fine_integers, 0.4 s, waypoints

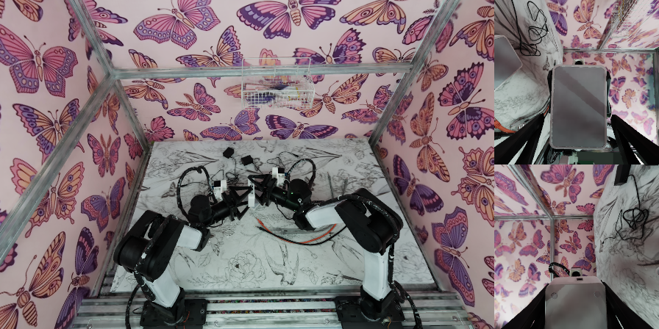R 381 53 165, 50 86 -2, -2 -1 -100, 67. L 326 64 165, 50 -87 -2, 2 -1 100, 92. Camera -116 68 886, 63 0 -77, -2 -100 -1
38137,5335,16454,-15470,4278,-4011,6680,32558,6411,16457,15476,4215,3929,9166

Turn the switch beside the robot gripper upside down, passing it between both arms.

38286,3023,13934,-18054,3837,-5368,2562,32692,9884,15280,16197,4135,4237,9260
